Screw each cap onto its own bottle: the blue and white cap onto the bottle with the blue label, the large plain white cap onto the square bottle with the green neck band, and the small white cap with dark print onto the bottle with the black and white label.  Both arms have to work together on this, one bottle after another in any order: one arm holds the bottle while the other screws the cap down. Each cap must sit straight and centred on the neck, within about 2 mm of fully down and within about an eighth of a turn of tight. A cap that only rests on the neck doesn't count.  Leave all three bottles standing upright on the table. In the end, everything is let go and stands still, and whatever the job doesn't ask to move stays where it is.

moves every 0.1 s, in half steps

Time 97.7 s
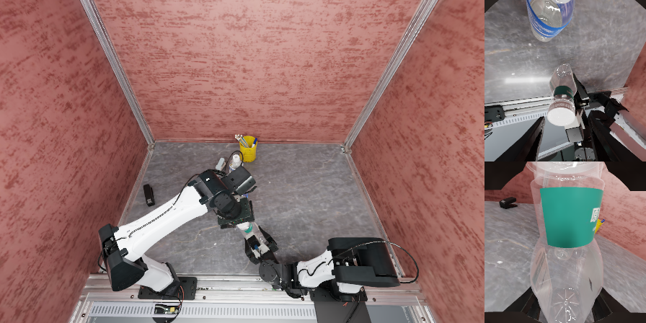C551 R513695321460518590583465544057 L504666317535594502593465511060

L491502509458376499500
L491502509474420502500
L491502509488456503500
L491502509496474504500
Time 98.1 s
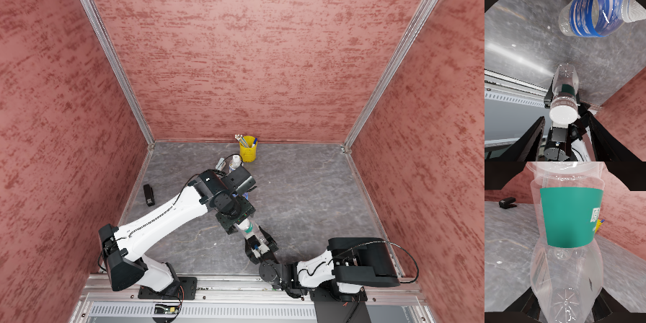C551 R513695321460518590583466544057 L504666317535594502575471559060

L489502511500484504500
L489502511500488504500
L491502509502492504500
L492502507502496504500
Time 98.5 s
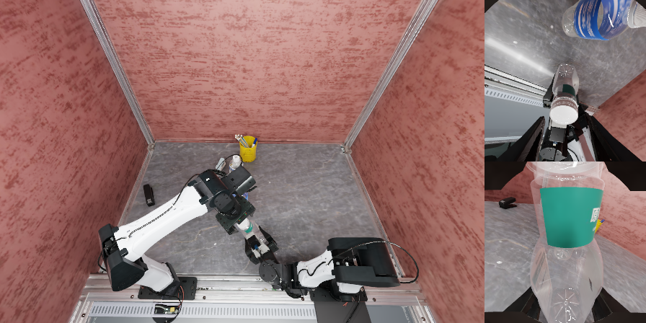C551 R513695321460518590583466544057 L504666317535594502572472563060

L492502505
L494502502
L496502500
hold
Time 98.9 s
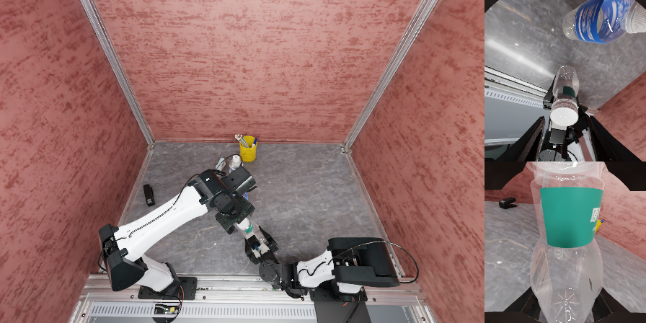C551 R513695321460518590583466544057 L504666318534594503572472563060

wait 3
L500506498
L500512498
L500518498
L502514500
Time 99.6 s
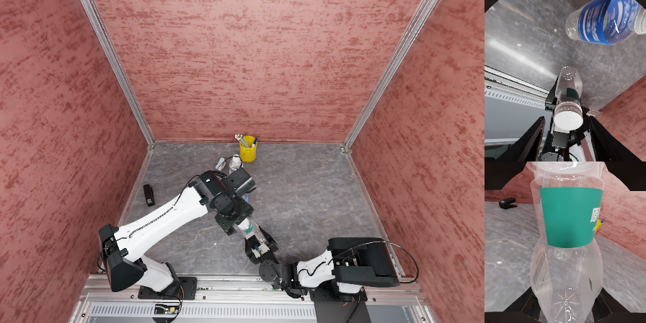C551 R513695321460518590583466544057 L503668317532595502573473563060

L504508504
L506502504
L504502504
L504502502
